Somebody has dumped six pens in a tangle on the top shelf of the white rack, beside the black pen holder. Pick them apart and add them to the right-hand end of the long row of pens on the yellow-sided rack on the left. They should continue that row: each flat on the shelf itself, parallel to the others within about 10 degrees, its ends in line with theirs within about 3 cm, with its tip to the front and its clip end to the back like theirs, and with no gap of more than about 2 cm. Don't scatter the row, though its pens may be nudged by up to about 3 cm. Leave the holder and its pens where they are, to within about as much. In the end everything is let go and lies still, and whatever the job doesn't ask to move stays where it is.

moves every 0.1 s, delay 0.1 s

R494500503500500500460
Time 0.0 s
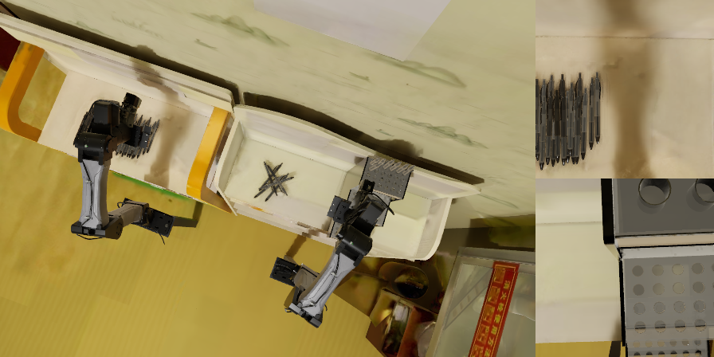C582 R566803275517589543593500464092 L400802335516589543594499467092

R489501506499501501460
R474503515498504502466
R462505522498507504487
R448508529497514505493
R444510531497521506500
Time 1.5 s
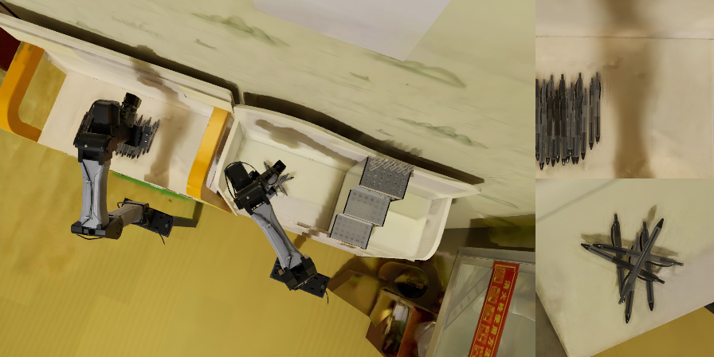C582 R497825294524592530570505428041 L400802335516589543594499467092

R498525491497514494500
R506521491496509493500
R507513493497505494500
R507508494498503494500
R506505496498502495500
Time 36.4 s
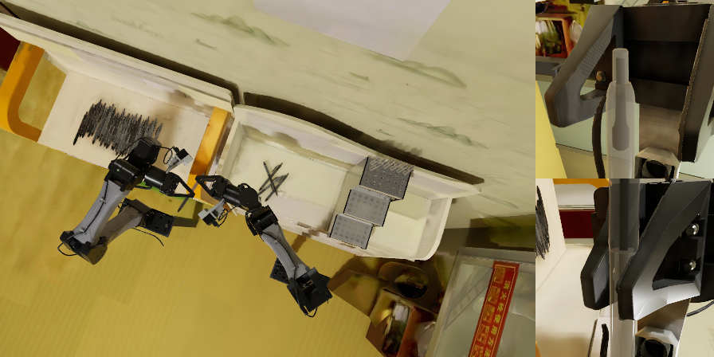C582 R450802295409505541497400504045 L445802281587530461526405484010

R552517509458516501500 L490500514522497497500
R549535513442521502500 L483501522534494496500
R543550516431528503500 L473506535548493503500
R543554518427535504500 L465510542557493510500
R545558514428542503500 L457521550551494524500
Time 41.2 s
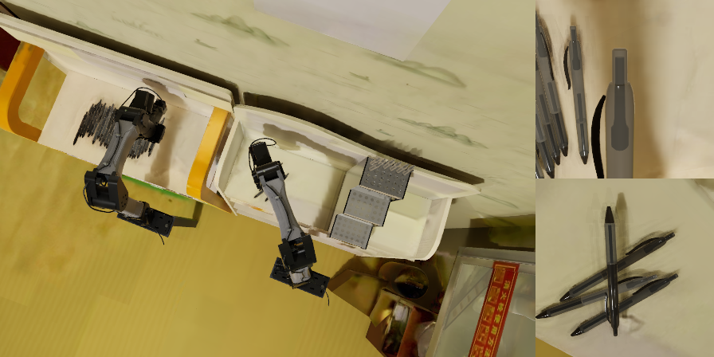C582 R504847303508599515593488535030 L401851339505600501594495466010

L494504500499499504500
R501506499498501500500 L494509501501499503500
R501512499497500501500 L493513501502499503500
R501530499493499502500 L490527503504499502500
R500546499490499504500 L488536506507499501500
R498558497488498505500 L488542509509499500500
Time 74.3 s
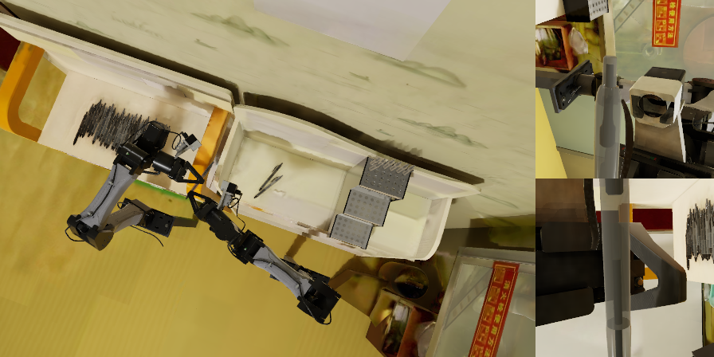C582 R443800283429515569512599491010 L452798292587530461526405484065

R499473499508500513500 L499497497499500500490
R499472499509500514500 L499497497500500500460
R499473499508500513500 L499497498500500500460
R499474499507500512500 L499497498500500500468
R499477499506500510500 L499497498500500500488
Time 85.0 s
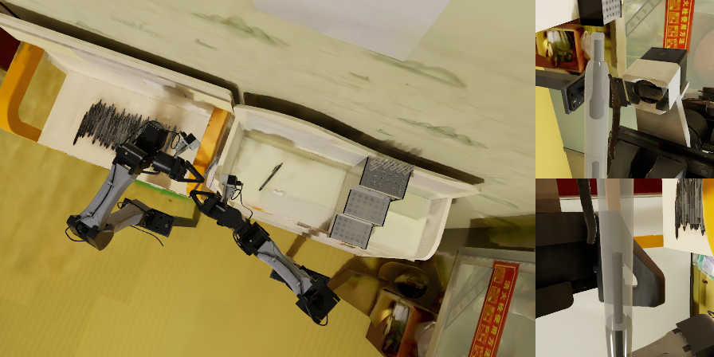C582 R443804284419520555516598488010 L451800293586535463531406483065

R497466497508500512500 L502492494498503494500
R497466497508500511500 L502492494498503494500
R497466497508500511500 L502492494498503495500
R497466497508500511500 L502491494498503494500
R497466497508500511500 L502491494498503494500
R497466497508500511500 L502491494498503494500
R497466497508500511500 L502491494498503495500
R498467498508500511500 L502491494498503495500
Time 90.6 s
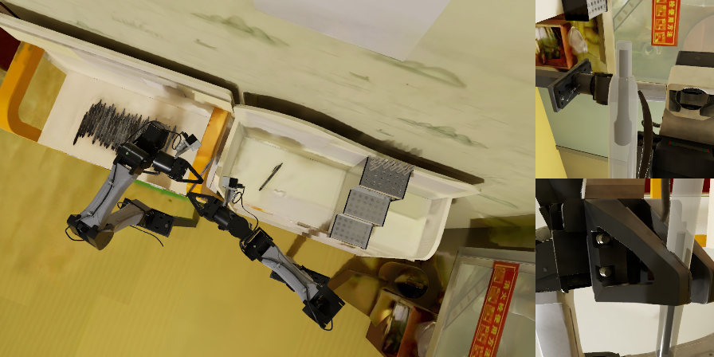C582 R447790280418503557502600498044 L452798292587530461525405483010

R556560510481511469500 L477499519535497493500
R549589522472513458500 L465505528548497498500
R545602527467513452500 L457513533558498504500
R546601526465512450500 L451530538553499518500
R550602524464511448500 L448544541545500529500
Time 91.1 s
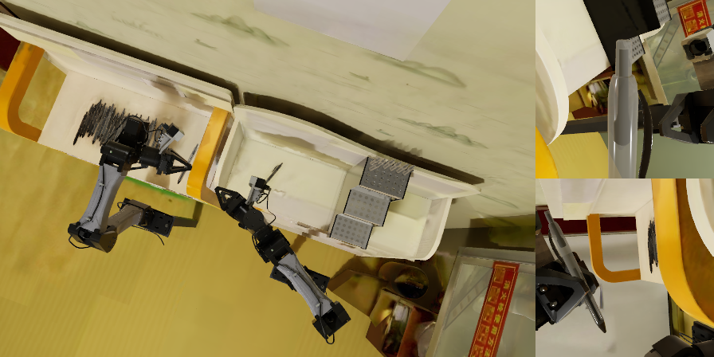C582 R466802287434536566529593478044 L441800304590542485528421445010

R555603518462509448500 L449557543528498538500
R559600511461506448500 L450566547514495543500
R561599504461503450500 L452574548501488544500
R562597499460501452500 L453576550496482544500
R557597493463499458500 L455578550495476542500
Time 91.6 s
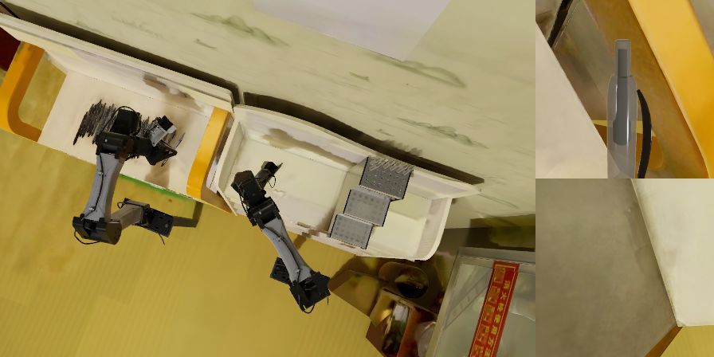C582 R481834300475584547565551443044 L424821320562578503559456432010

R553595490465498464500 L458583549495472540500
R543585487472497472500 L464588542497472535500
R533575488478497479500 L469588538501473531500
R524558488484497485500 L475581528504478524500
R520550487487498489500 L482572523507482518500
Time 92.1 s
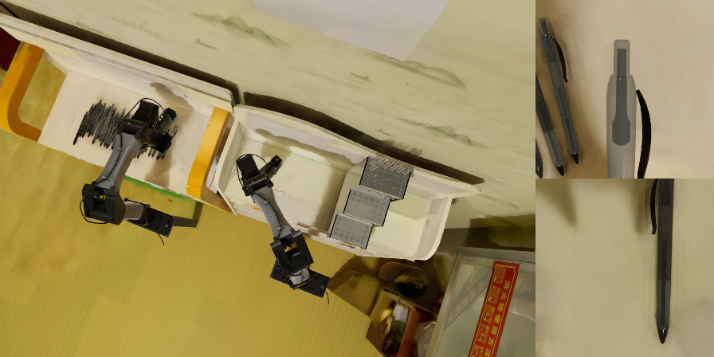C582 R493864302504598521575511435044 L411853332520598504588484455010

R519544485489499491500 L488556517508488511500
R518541484489499492500 L493545514508491507500
R517537483489499492500 L496533511507494505500
R517535483489500492500 L497528507505496504500
R517530482489500492500 L498524504504497503500
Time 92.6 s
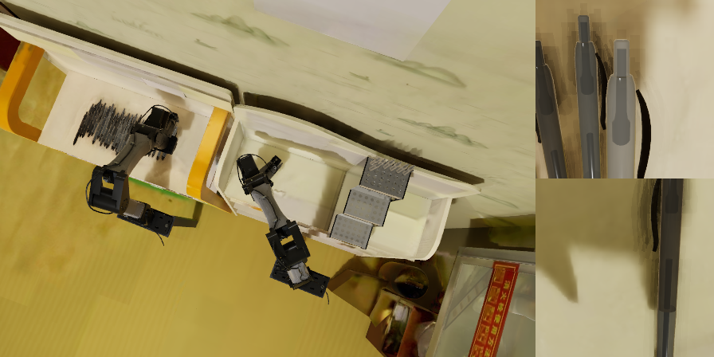C582 R494873303506598520576509436044 L409871335508599509593495464010

R518526481489500492500 L497522501503498502500
R518523481489500492500 L497517499502498502500
R518523480488500492500 L497513499501498503500
R518523479488500492500 L497510498501498503500
R518523479488500492500 L496509497500498503500
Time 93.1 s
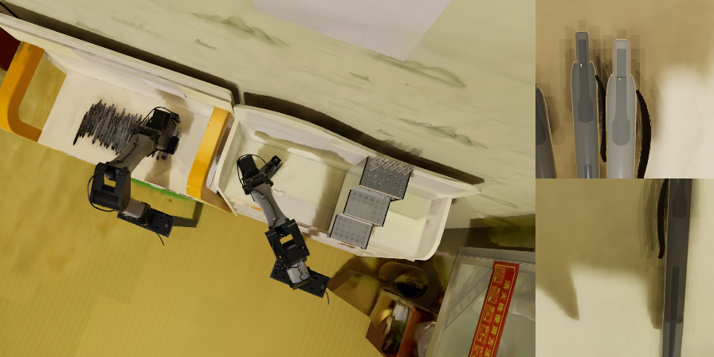C582 R493874304506597521576509436044 L409875337508599511594496465010

R518523479488500492500 L496509496500498503500
R518523478487500492500 L496509496500498503500
R518523478487500492500 L496509496500498503500
R518523478487500492500 L496509496500498503500
R518523478487500492500 L496509496499498503500
R518523478487500492500 L496509495499498503500
R518523478487500492500 L496508495
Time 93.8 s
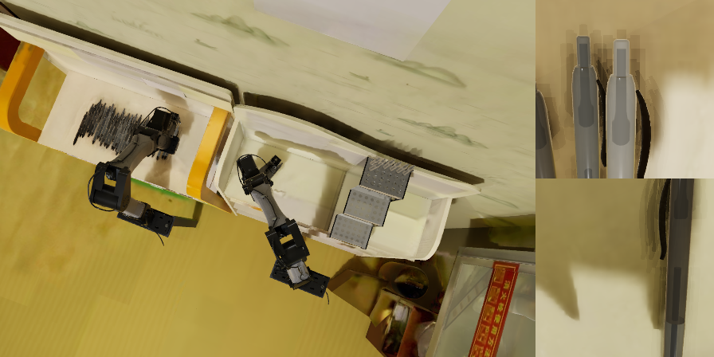C582 R494875304506597521576509436044 L409876337508599512594497465010

R517519480489500493500 L496507496
R514513482490500494500 L497507496
R514513482491500494500 L497506496
R514513482491500494500 L497506496
R514513482491500494500 L497506496
R513513482491500495500 L497506496
R513513482491500495500 L497506496
R513513482491501495500 L497506496
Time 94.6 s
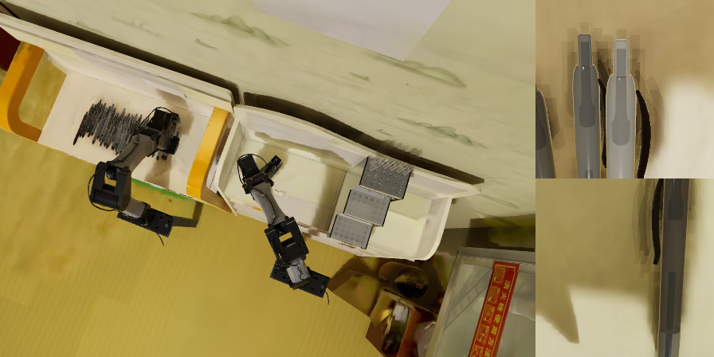C582 R494877303508598520577507436044 L409876337507599512594497466010

R513513482491501495500 L497506497
R512513481491501495500 L497506496
R512513482491501495500 L497506496
R512513482491501495500 L497506497
R512513482491501495500 L497506496
R509503487491501495500 L497506497
R506492492491501495500 L497506497
R509492487491501495508 L497506496
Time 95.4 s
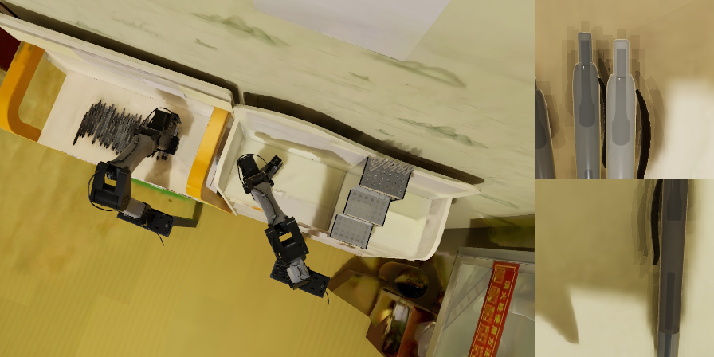C582 R495877303509598519577505436044 L409876337507599512594498466010

R511493482493501496508 L497505497
R511497481495501497500 L497506496
R510499483496500498500 L497506497
R507501488 L497506496
R504501495 L497506496
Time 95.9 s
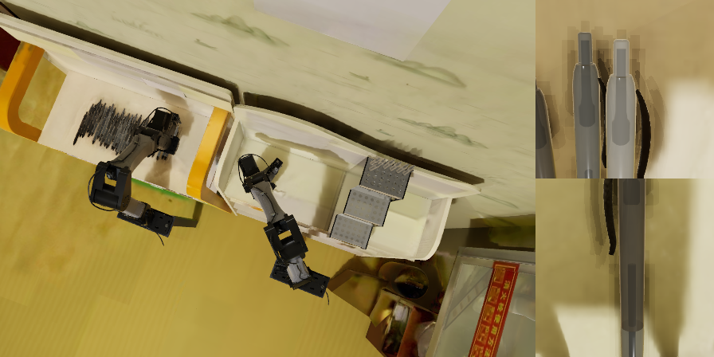C582 R497879299512599512577498436052 L409876337507599512594498466010

R501501499 L497506496
R500503501 L497506496
R500503500 L497506497
R501502500 L497506497
R501502500 L497506497
R501502500 L497506496
R501502499 L497506496
R501502499 L497506497
R501502499 L497506497
R501502499 L497506497
R501502499500501500460 L497505497500500501506
R501502499500501500460 L497505497500500501506
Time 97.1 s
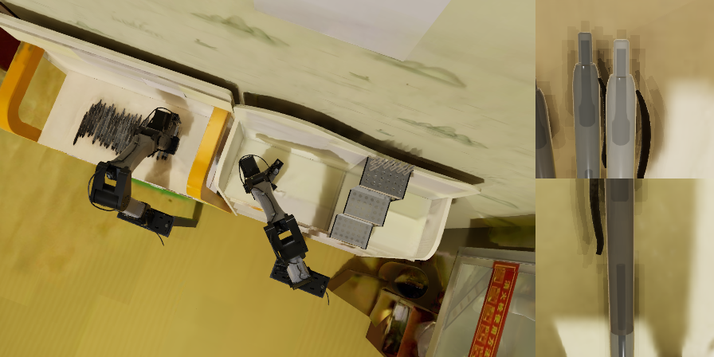C582 R498880299513599512577498436043 L409876337507599512594498466011

R501502498499501500473 L497506496499500501505
R501502497499501500494 L499506496
R501502497 L499506496
R501502496 L499506496
R501502496 L499506496
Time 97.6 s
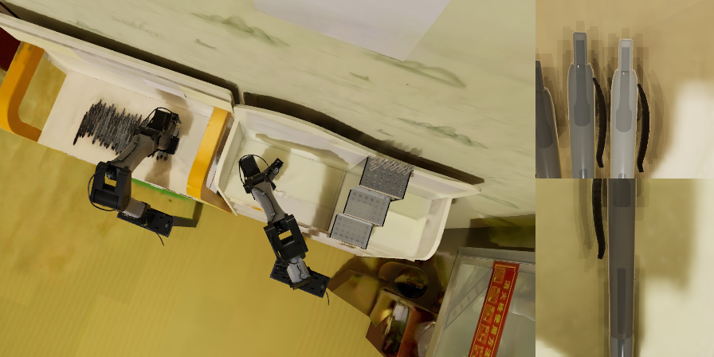C582 R498880300512598513577499436010 L408876337506599512594499466015

R501502496 L499506496
R501502496 L499505496
R501502496 L500500496
R501502496 L500494497
R501495496 L501482498
R501489496 L502469500
R500475496 L505446501500503496500
R499460496500500501500 L508428500501505493500
R493435494505500503500 L511415489500510488500
R485411495512499507500 L515412476498516483500
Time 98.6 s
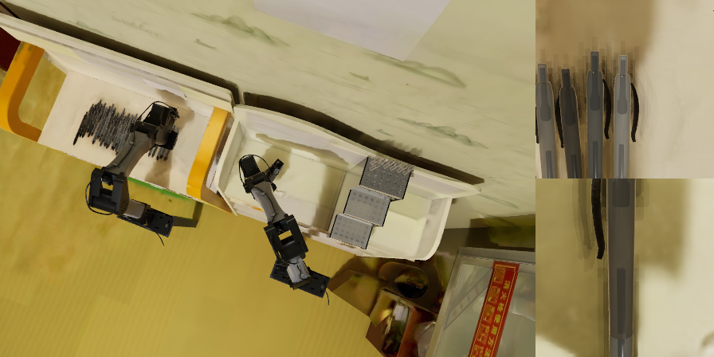C582 R498878298514599510577496436010 L410862340508599515594498465015

R473396493522498512500 L518417459496522477500
R462393488528497517500 L521420449497527473500
R453401481531496522500 L527424442500530468500
R452412478532497526500 L534425439504532464500
R451420477533497531500 L540426438505529459540
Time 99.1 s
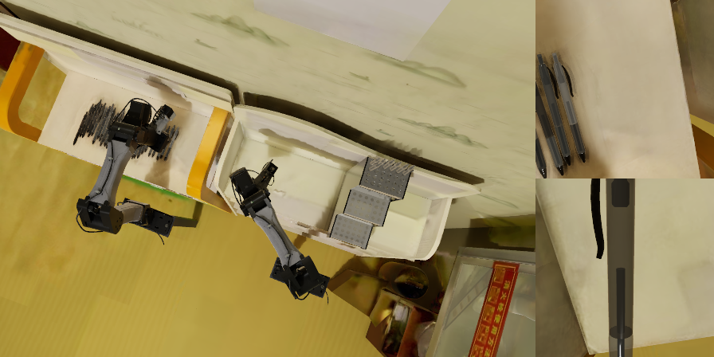C582 R487843294495592539578528444010 L416833331537592513579477443015

R447418480535498537500 L545425439505527456540
R445411481535497544500 L550426439499522454540
R444404481534496549500 L553426440493517453526
R445399481531495553500 L555433440477512457516
R446395480529493556500 L556439439463508462500
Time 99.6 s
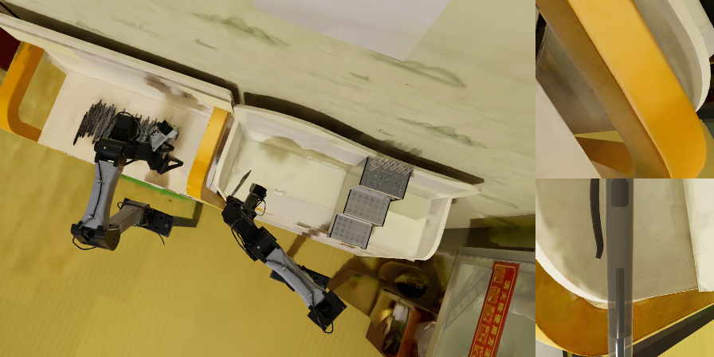C582 R469821281458564564560573467010 L431812312576566500545449427078

R446402490525493553500 L548453446452505474500
R446409498521493550500 L539464455448502483500
R452426510517494540500 L529474468455501491500
R457444515513495531500 L523482477462501495500
R469457513510496522500 L517485484470501497500
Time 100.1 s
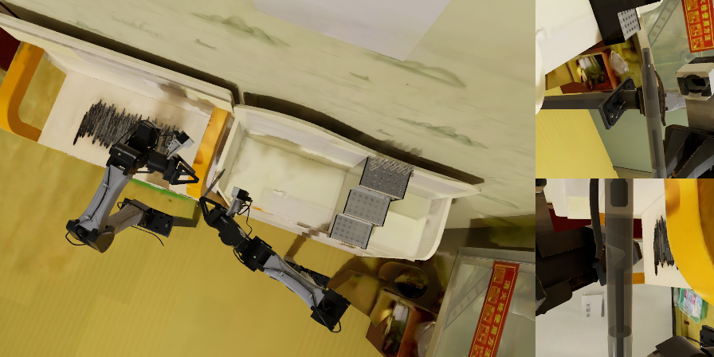C582 R448803281434523571520597487010 L448801294586540468528411465080

R477458509509496518500 L513487487476501498500
R486457502509496516500 L508488491484501497485
R490459498509496515500 L505488493490501495485
R493460496509496514500 L503489495494501494491
R494463496508496512500 L502489495496502494500
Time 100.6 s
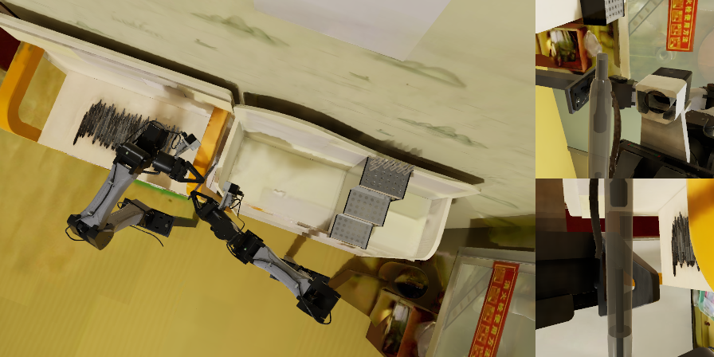C582 R444804284432518571515598489010 L451800293586536463532407482065

R494468495506496510500 L501489494497502493500
R495472495505496509500 L501489494498503493500
R495473495505496508500 L501489494498503493500
R495472495505496508500 L501489494498503493500
R495472495505496508500 L501489494498503493500
R495472495505496508500 L501489494498503493500
R495473495505496508500 L501489494498503494500
R495473495505496508500 L501489494498503494500
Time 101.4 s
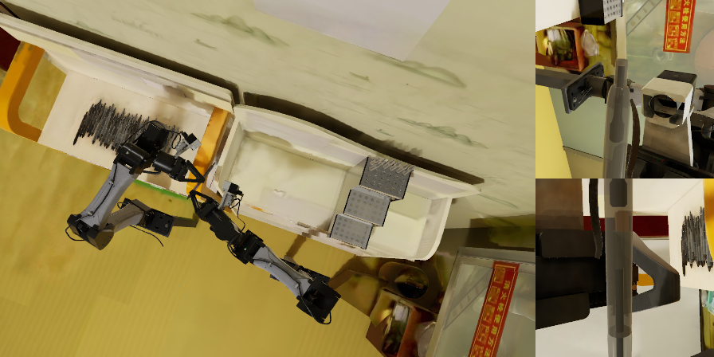C582 R444802284431515571512599491010 L451800293586535463531406484065

R496474496505497508500 L501491495499502494500
R496475496505497507500 L500491495499502495500
R496476496505497507500 L500492495499502495500
R497477496504497507500 L500492495499502495500
R497477496504497507500 L500492495499502495500
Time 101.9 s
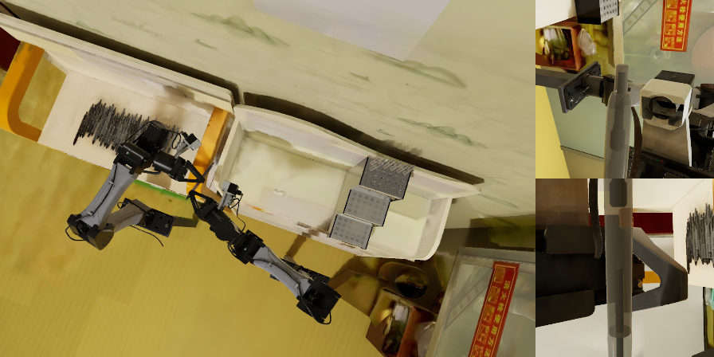C582 R443801284431514571511599492010 L451800292586534462530406485065

R497478497504498506500 L500492495499502495500
R497478497504498506500 L500492495499502495500
R497477497504498506500 L500492495499502495500
R497477497504498506500 L500493496500502496500
R497478497504498506500 L500495497501501497500
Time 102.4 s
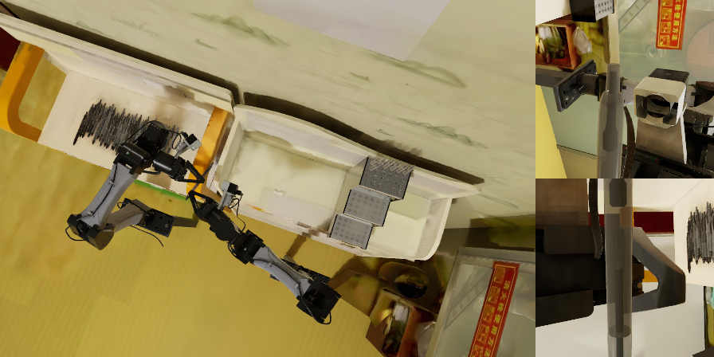C582 R443801284430514570511599492010 L452799292586532461528405486065

R497478497504498506500 L500496498
R497478497504498506500 L499497498
R497477497504498506500 L499497498
R497477497504498506500 L499497498
R498478497504498506500 L499497498
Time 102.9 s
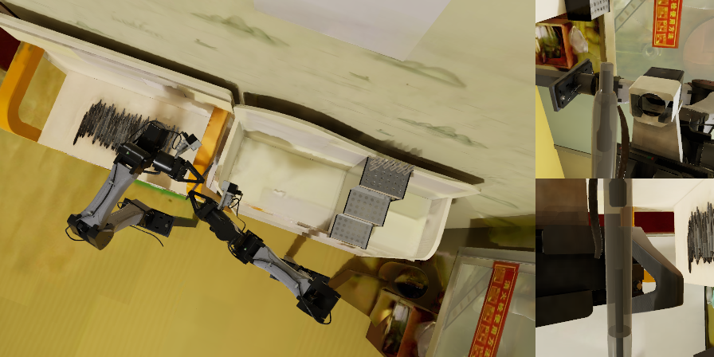C582 R443801284430513570511599492010 L452798292587530460527405486065

R498479497504498506500 L499497498
R498479497504498506500 L499498498
R498480497504498505500 L499498498
R498481497503498505500 L499498499
R498481497503498505500
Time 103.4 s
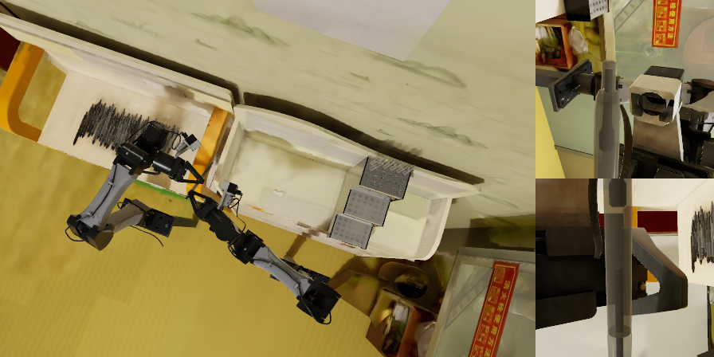C582 R443800284430512570510599492010 L451798291587530461527405485065

R498481497503498505500
R498481497503498505500
R497479496505498507500 L500500499500500500490
R496476495506497509500 L500500499500500500490
R497477495506497508500 L500500499500500500460
R498482496505498507500 L500500499500500500460
R498487496503498504500 L500500499500500500468
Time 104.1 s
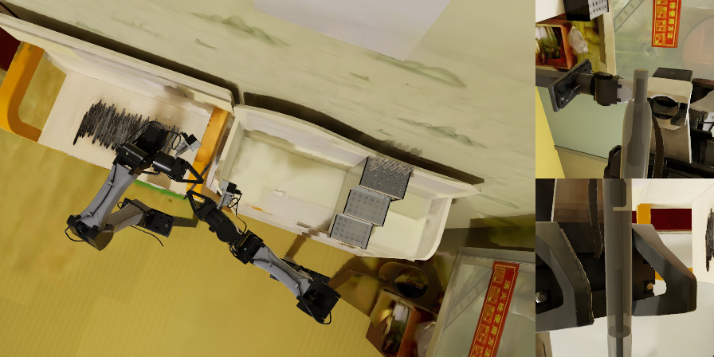C582 R442796284429507570505600496010 L451798291587530460526405485029

R499489497503499504500 L500501499500500500488
R500489498503499504500 L500504500
R500489498503499504500 L500504500
R500488498503499504500 L500503501
R500488497503499504500 L500503500
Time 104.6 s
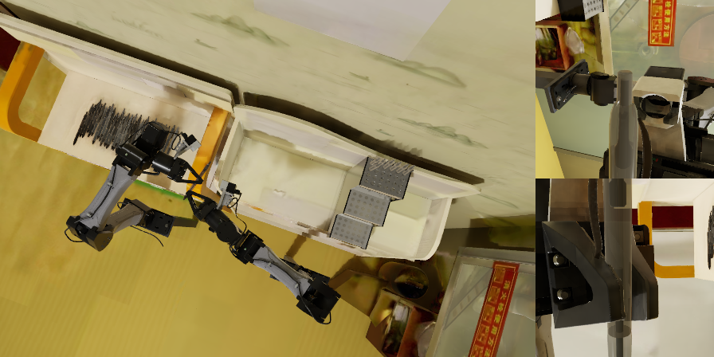C582 R442797283428506569505600495010 L452797291587528460524404484010

R500488497503499504536 L500503500
R500488497503499504536 L500503500
R500489498503499503522 L500503501
R500492498502499502500 L499503501
R500494498 L499502501
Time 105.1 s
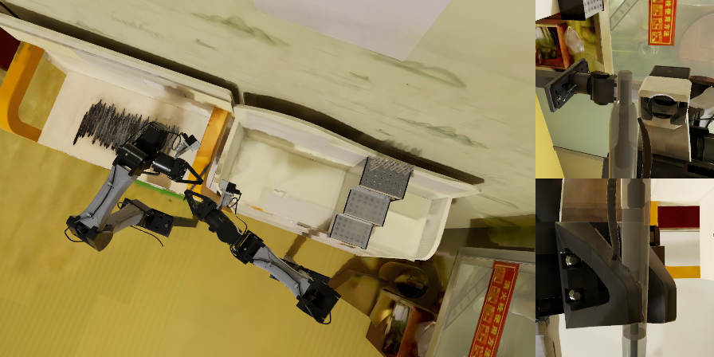C582 R442795283428504569503600497045 L452797291587529460524404485010

R500494498 L499502501
R503494494 L499502501
R507492491 L499502501
R517491481 L496502505505499500500
R527490471 L493501508511498499500
R536494463 L485502515523497497500
R538500461 L477502522533495496500
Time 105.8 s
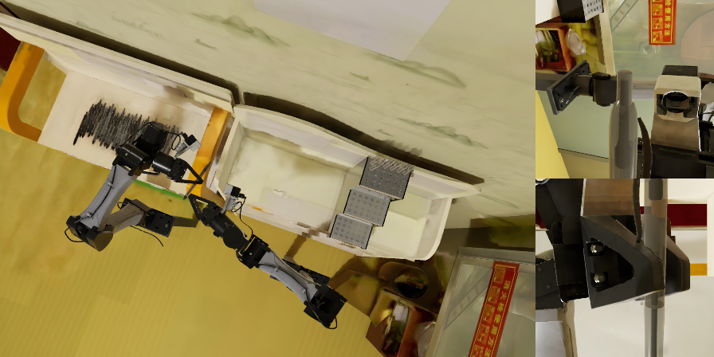C582 R447791278427500568499600499045 L451797292588529461522405479010

R535510468498501497500 L465509532546495501500
R529517475497502495500 L458515538556495507500
R520520485497502494500 L452530544553497520500
R514520490497502494500 L449542547546499532500
R508517495497502495500 L450555549528497541500
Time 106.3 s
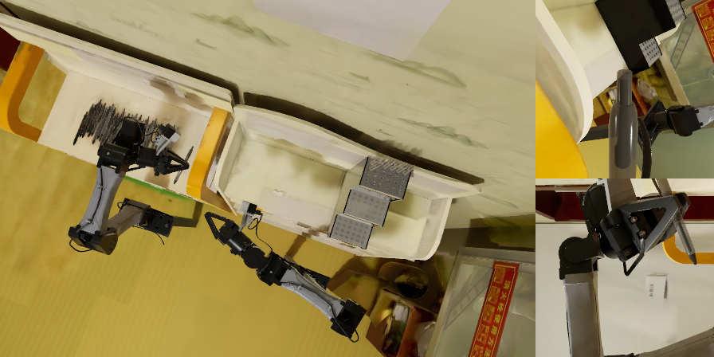C582 R459789266426497567497600501045 L437804307587550494533434433010

R505514497497502495500 L450565553513493546500
R504511498498501496500 L453573554500486548500
R504510499498501496500 L454574556496480548500
R504509498498501497500 L459576556496475545500
R504509499498502497500 L463579555496471543500
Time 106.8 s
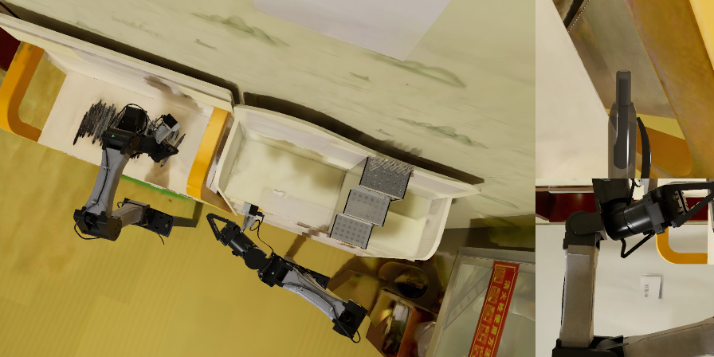C582 R459791266426499568498600500045 L423830324550586503568462437010

R504508499498502497500 L467584548498470538500
R504508499498501497500 L470585545502471534500
R504508498498501497500 L475577534506477527500
R504508498499501497500 L480568529508482520500
R504507498499501497500 L485552523509487514500
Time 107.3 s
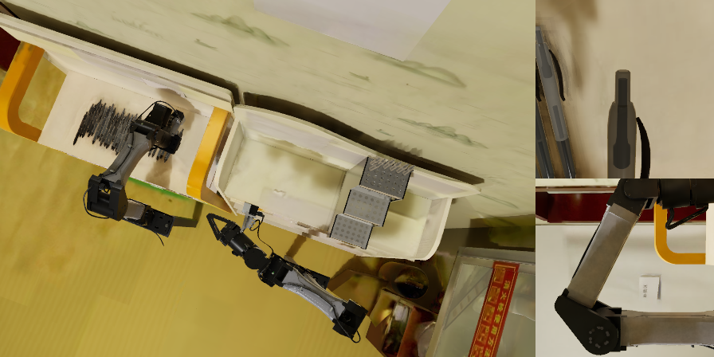C582 R459791266426499568499600500045 L417859332517599503590486458010

R504507498499501497500 L489541520508491509500
R504507499499501497500 L491530517507493507500
R504507499499501497500 L492525513505495506500
R504507499499501497500 L493521510504496506500
R504507499499502497500 L493519507503497506500
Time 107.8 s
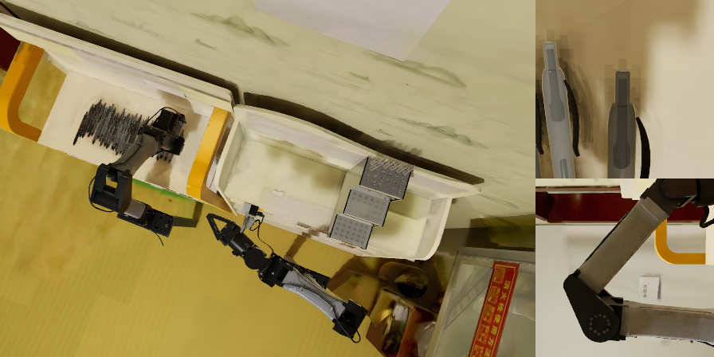C582 R459791266426499568499600500045 L415873335511599510593493464010

R504507499499502497500 L492514506502497506500
R503507499 L492510505501497506500
R502507499 L491508505501497506500
R502507499 L491508503500498506500
R502507498 L490508503500498506500
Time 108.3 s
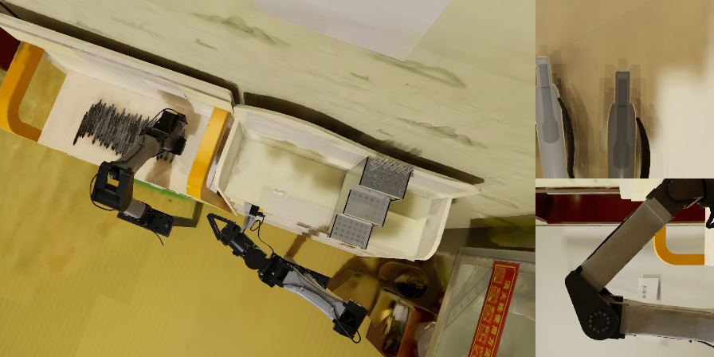C582 R460791266427500568499600500045 L416875336511599512593494465010

R502507498 L490508502499498506500
R502505499 L490508502499498506500
R502504499 L490508501499498506500
R502504499 L490508502499498506500
R502503499 L490507502500498506500
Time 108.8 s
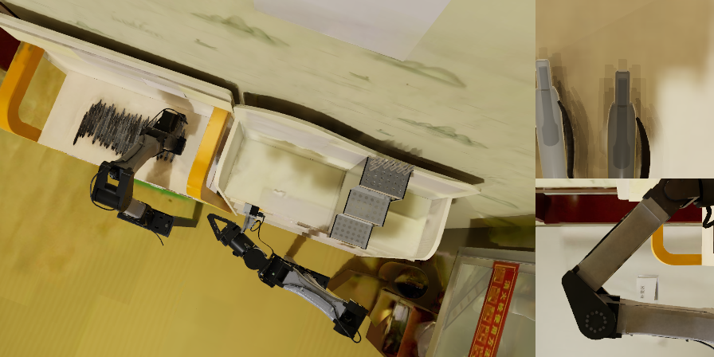C582 R460792266427501568500600499045 L416875336511599512593494465010

R502503499 L490507502500498506500
R502503499 L490507502500498506500
R502503499 L490507501499498506500
R501503499 L490507501499498506500
R501503499 L491506501499498505500
R500503500 L492505501500498505500
R500503500 L492505501500498505500
R500502500 L492505501500498505500
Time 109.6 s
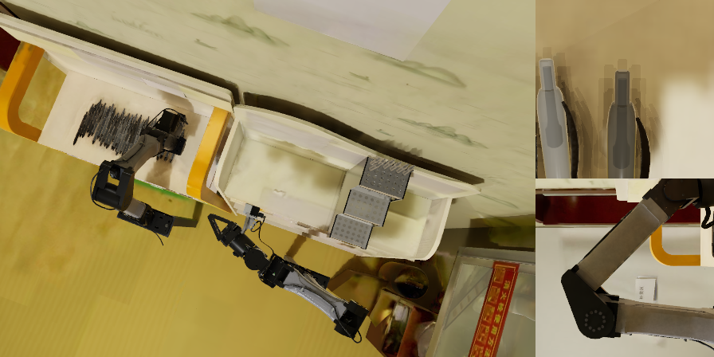C582 R460792266427501568500600499045 L415876336510599512593495465010

R500502500 L493505501499498504500
R500502500 L493505501499498504500
R500502500 L493505501499498504500
R500502500 L493505501500498504500
L493505501499498504500
L493505501499498504500
L493505501500498504500
L493505501500498504500
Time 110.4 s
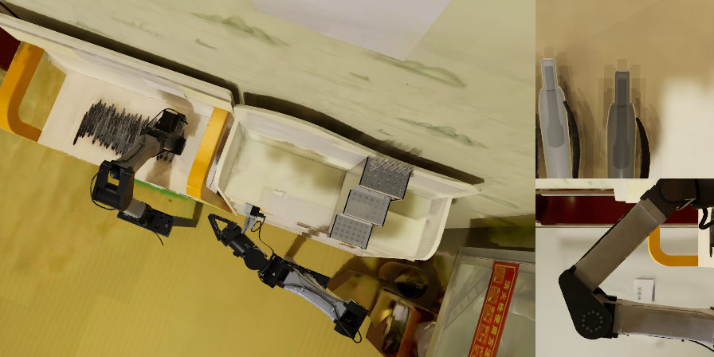C582 R460793266427502569501600499045 L415876336510599512594495465010

L493505501500498504500
L491505501499498506500
L489505501499497508500
L488505501499497508500
L488505501499497508500
L488505501499498507500
L489505501498498507500
L489504500498498506506
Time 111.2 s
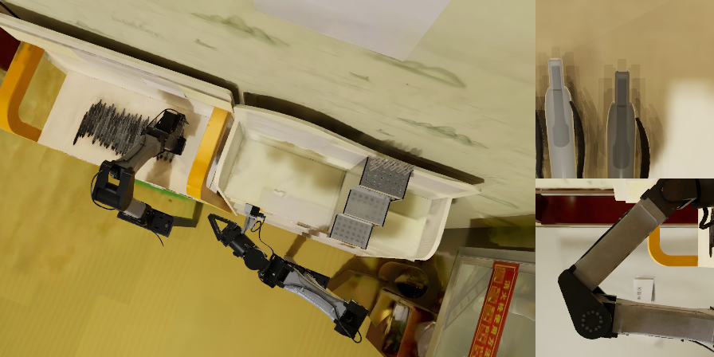C582 R460793266427502569501600499045 L415876337508599513594497466010

L490504500498499506506
L490504500498499506505
L492504499498499505500
L492499500498499505500
L493493501498499505500
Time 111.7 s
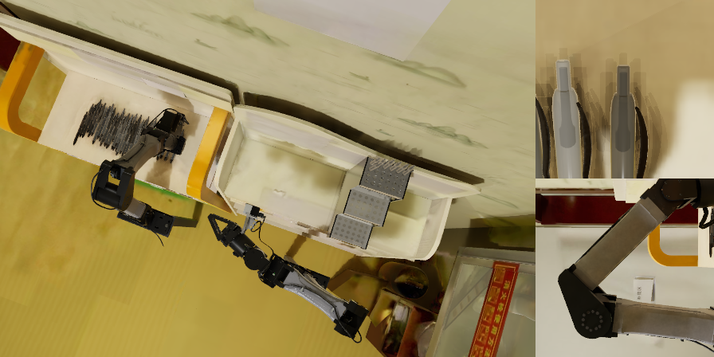C582 R460793266427502569501600499045 L414876337506599513594499466015

L493480502499499504500
L493468503498499504500
L492447504
L490431504500500501500
L482424501500500500540
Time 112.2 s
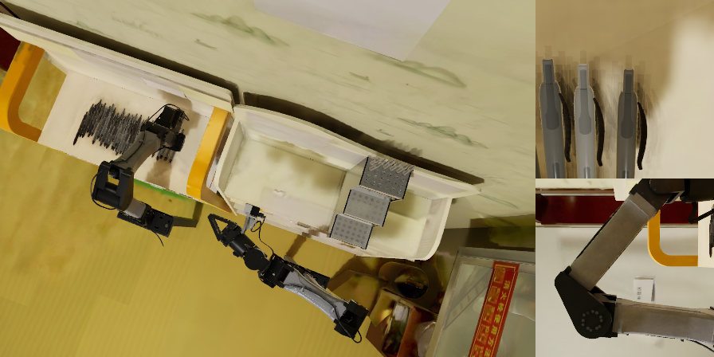C582 R460793266427502569501600499045 L414869339504599512594501467015

L474425496499501500540
L471439490496502500530
L472451486495503500510
L479465484495504499506
L486472485496504498500
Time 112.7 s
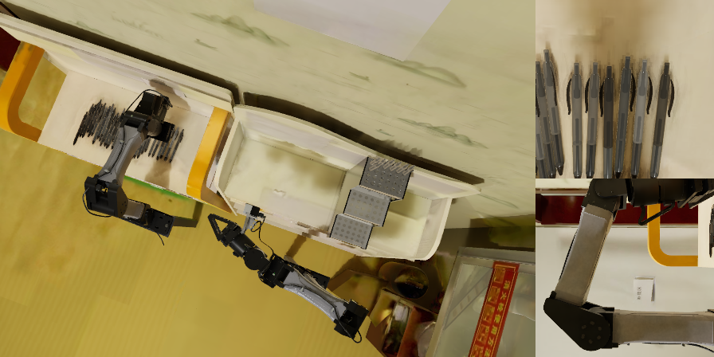C582 R460793266427502569501600499045 L406847343503599515595502470064

L494479487497504497500
L498482491499504497500
L500484493500503497500
L500484495501503497500
L500484495501502497500
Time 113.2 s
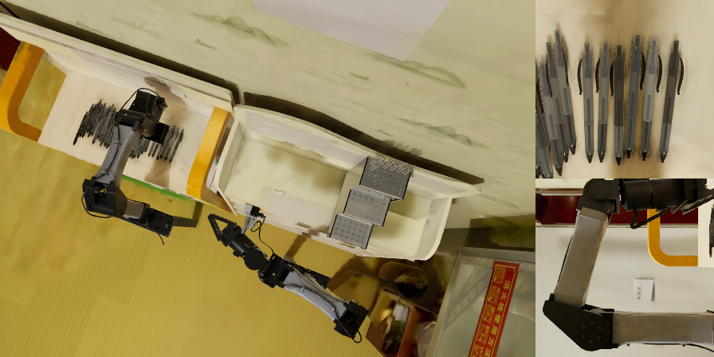C582 R460793266427502569501600499045 L403844341503599511595501467064

L500484496501502497500
L500484496501501497500
L501484496501501497500
L501484496501501497500
L501483496501501497500
L501484497502501497500
L501484497502501497500
L501484497502501497500
L501484497502501497500
L501484497502501497500
L501484497501501497500
L501484497502501497500
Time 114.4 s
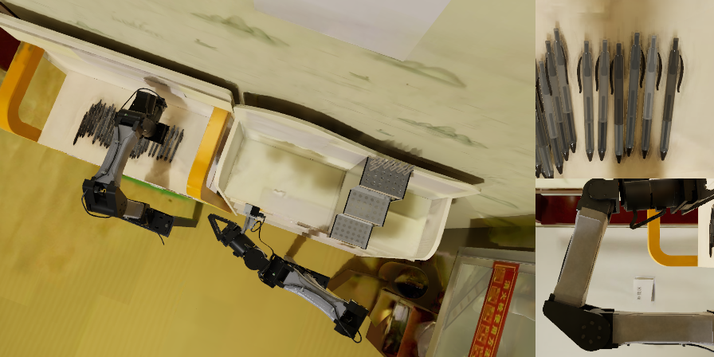C582 R460793266427502569501600499045 L403844340503599511594501467064

L500486497501501497500
L500489496
L500491496
L500491497
L500491497
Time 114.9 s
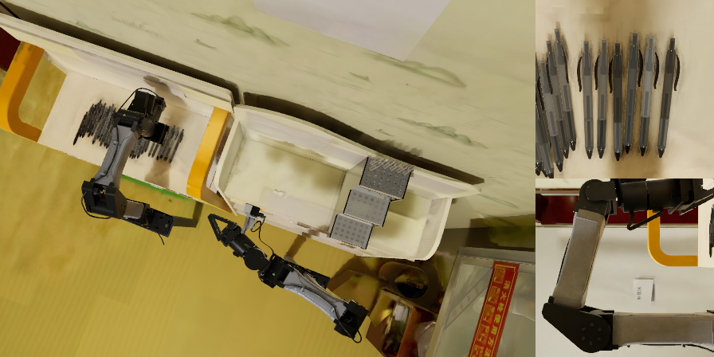C582 R460793266427502569502600499045 L403843340504599512594500467064

L500491497
L500491498
L500491498
L500491497
L500491497
L500491497
L500491497
L500491497
L500491498
L500493499
L500497499
hold
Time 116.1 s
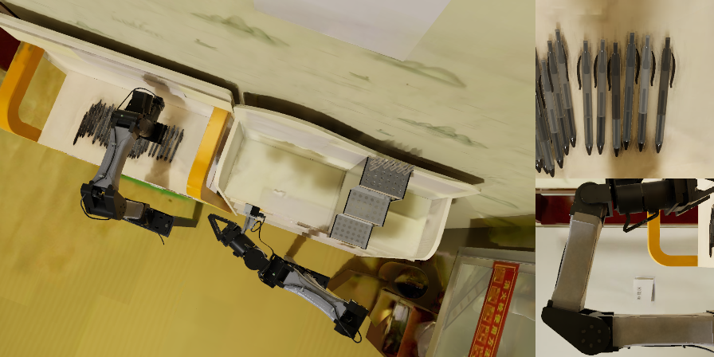C582 R460793266427502569502600499045 L403840340505599512594499466064

hold
